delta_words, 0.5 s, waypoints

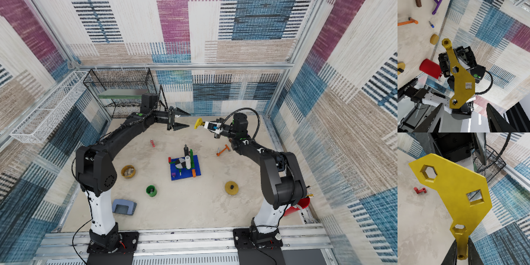R 24 564 505, -88 11 45, 28 -65 70, 11. L -56 511 482, 99 16 -2, 15 -87 46, 52. Camera 794, -1 78 62, 100 1 0

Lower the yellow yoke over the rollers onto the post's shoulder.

R up 2 away 1 tipaway 0 close 11 L right 26 down 3 away 1 tipaway 0 open 1
